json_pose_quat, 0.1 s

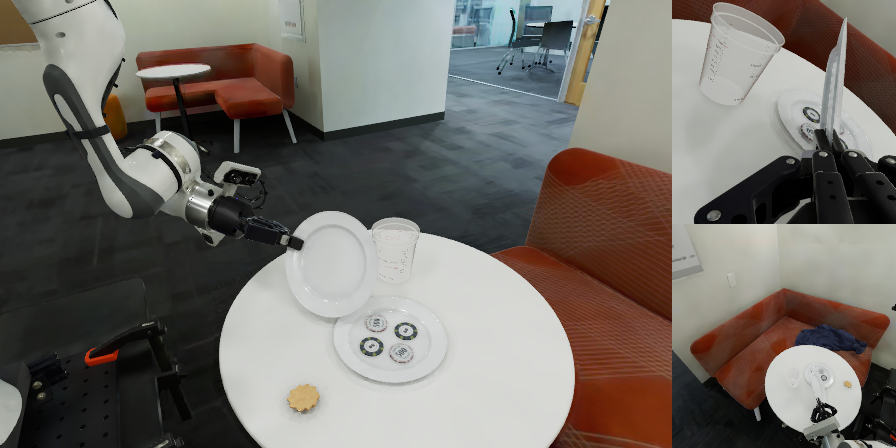R 479 172 111, 64 -72 -25, -58 -68 46, 4. Camera 279 -407 509, 38 77 -51, 88 -46 -5
{"arm": {"position": [0.479, 0.172, 0.111], "rotation": [0.379, 0.780, -0.138, 0.479], "gripper": 0.004}}

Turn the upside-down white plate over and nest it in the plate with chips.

{"arm": {"position": [0.489, 0.110, 0.114], "rotation": [0.436, 0.836, 0.038, 0.331], "gripper": 0.000}}
